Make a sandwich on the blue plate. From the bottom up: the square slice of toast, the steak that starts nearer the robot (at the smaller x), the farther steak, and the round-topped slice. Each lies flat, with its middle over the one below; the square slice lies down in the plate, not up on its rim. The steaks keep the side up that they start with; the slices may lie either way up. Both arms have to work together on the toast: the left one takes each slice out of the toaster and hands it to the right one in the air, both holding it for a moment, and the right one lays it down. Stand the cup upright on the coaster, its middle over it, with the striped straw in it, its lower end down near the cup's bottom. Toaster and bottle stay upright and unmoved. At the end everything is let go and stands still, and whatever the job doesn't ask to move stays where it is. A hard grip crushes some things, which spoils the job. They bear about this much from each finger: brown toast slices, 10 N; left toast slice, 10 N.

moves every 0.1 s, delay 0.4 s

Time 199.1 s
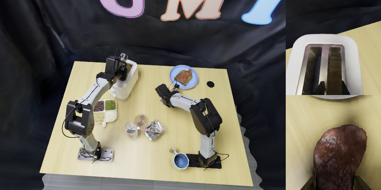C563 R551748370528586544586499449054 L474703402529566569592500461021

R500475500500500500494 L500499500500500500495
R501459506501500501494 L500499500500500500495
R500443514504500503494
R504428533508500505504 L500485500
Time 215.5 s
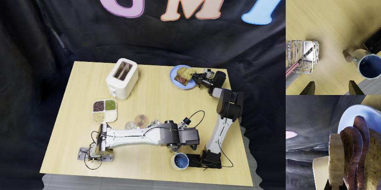C563 R586731412426521564513598483009 L537697292518595524574503433050

L512525486506477492500
L506527496504485494500
L503528501503490496500
L497522505503494500500
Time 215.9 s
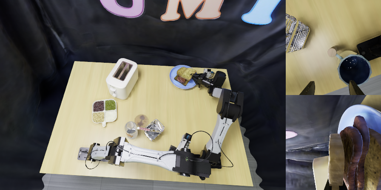C563 R586731412426521564513598483009 L542706277511593536592505460050

L495511505502497501500
L496504505
L496503504
L496502504
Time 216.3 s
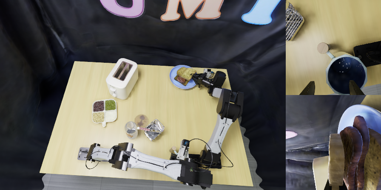C563 R586731412426521564513598483009 L545715273510591540597501474050

L497501504
L497499504
L498497503
L499495502
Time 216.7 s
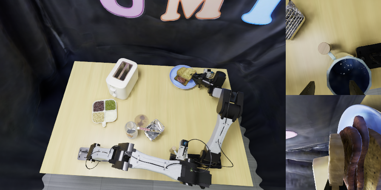C563 R586731412426521564513598483009 L545717273509591541597501476050

L500493502
L500493501
L500494501
L500497500
